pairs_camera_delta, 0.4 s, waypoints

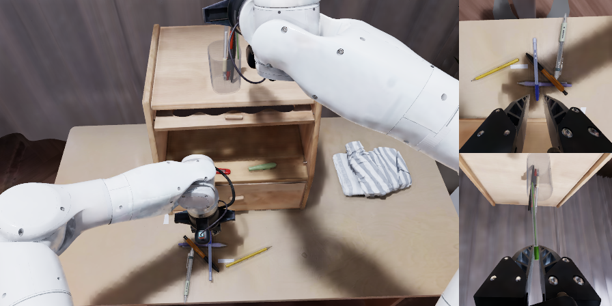R 13 -268 643, -18 -49 85, -98 15 -13, 7. L -58 206 977, 4 59 81, -100 4 2, 20. Camera 983, -3 -58 -81

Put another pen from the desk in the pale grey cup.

R: position x=-8 y=-16 z=+2 rotation rx=+2.1 ry=-0.3 rz=-1.7 grip=-7 | L: position x=-1 y=+6 z=+5 rotation rx=-0.6 ry=-0.2 rz=+0.3 grip=+1
